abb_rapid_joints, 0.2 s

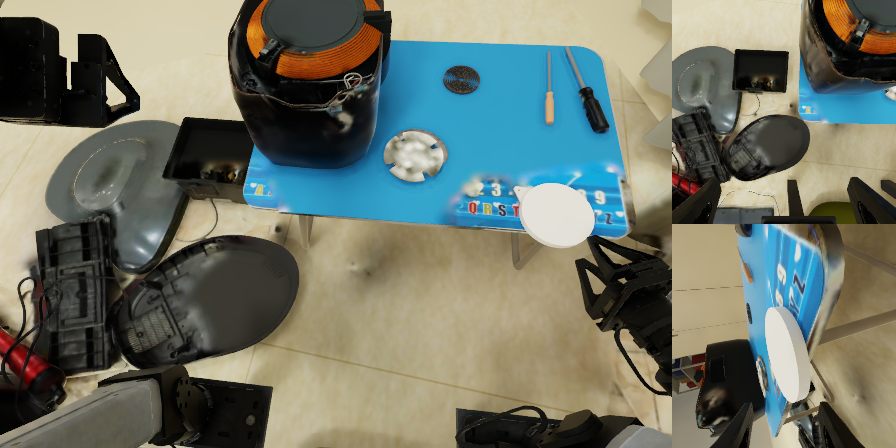R joints -50 92 11 30 -61 45, 260 -307 34, 87 33 -37, -36 -11 -93, 49. L joints 14 76 97 -84 7 11, 270 275 309, 47 0 -88, 1 -100 0, 95. Camera 62 3 560, 38 10 -92, 10 -99 -6
T_ROB_R: MoveAbsJ [-49.9,91.9,11.1,30.3,-61.1,44.6], vmax, fine, tool0;
T_ROB_R: g_MoveTo 49.2;
T_ROB_L: MoveAbsJ [14.0,75.7,96.8,-83.9,6.6,11.4], vmax, fine, tool0;
T_ROB_L: g_MoveTo 94.6;

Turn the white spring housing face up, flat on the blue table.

T_ROB_R: MoveAbsJ [-49.6,91.4,10.8,32.5,-61.5,46.2], vmax, fine, tool0;
T_ROB_R: g_MoveTo 48.8;
